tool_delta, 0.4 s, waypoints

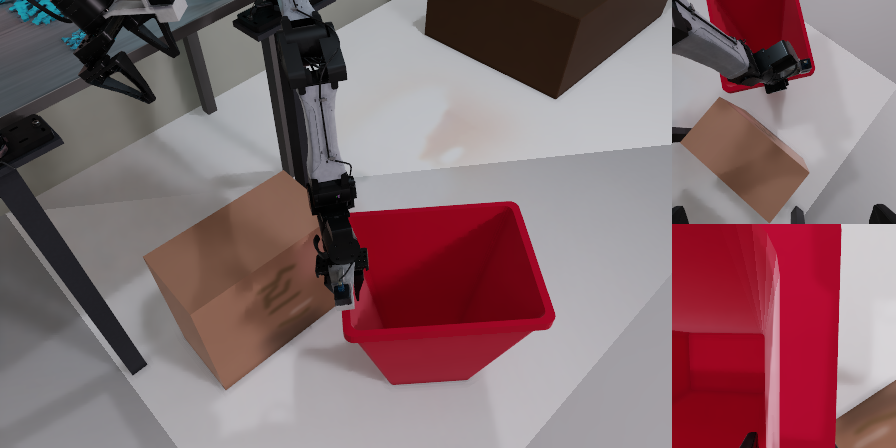R -20 971 624, 13 93 -34, -99 13 -4, 31. L -257 435 640, 53 84 -5, -16 5 -99, 95. Camera 604, -4 77 64, 100 5 0

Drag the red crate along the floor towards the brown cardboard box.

R478528492488499522470 L500500500500500500500
